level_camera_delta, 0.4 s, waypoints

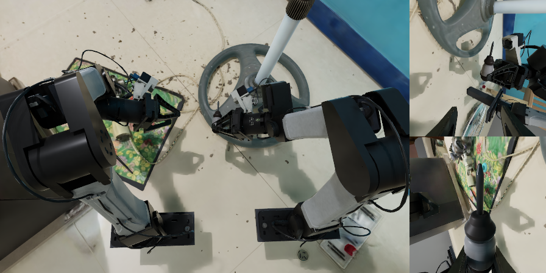R 50 669 209, -86 51 6, 50 86 -4, 26. L -77 621 222, 85 52 5, 51 -85 12, 53. Camera 859, 2 96 26, 100 -2 0

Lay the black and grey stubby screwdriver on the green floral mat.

R468495485498491511488 L523515499506506488501
